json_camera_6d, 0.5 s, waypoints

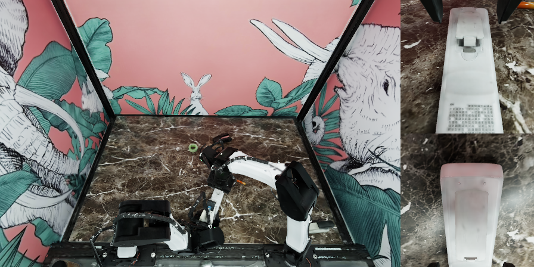R 83 240 875, -1 63 77, 92 31 -24, 43. L 47 338 857, 34 -29 89, 92 29 -26, 48. Camera 889, 1 -64 -77
{"right": {"position": [0.083, 0.240, 0.875], "rotation": [0.392, -0.709, 0.586, 0.920, 0.311, -0.239], "gripper": 0.043}, "left": {"position": [0.047, 0.338, 0.857], "rotation": [0.186, -0.912, -0.365, 0.921, 0.291, -0.257], "gripper": 0.048}}

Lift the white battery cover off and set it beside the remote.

{"right": {"position": [0.083, 0.242, 0.876], "rotation": [0.395, -0.712, 0.581, 0.919, 0.313, -0.240], "gripper": 0.043}, "left": {"position": [0.047, 0.338, 0.857], "rotation": [0.188, -0.912, -0.365, 0.921, 0.293, -0.257], "gripper": 0.034}}
